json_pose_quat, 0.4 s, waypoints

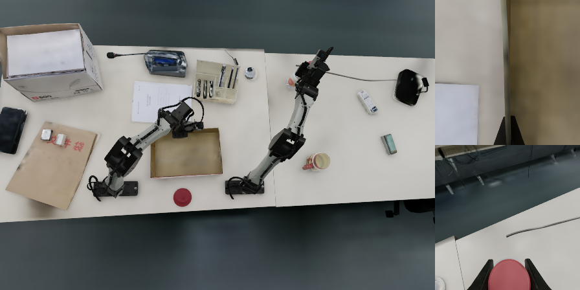R 565 -586 221, 76 -35 -54, -42 -91 0, 35. L 276 -7 45, -2 -31 -95, -100 -5 3, 3. Camera 9 8 1331, 15 -14 -98, -1 -99 14
{"right": {"position": [0.565, -0.586, 0.221], "rotation": [0.101, 0.858, -0.191, 0.467], "gripper": 0.035}, "left": {"position": [0.276, -0.007, 0.045], "rotation": [0.121, 0.717, -0.679, 0.102], "gripper": 0.003}}

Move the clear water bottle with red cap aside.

{"right": {"position": [0.571, -0.581, 0.213], "rotation": [0.105, 0.846, -0.188, 0.487], "gripper": 0.000}, "left": {"position": [0.285, -0.017, 0.046], "rotation": [0.116, 0.724, -0.669, 0.120], "gripper": 0.000}}
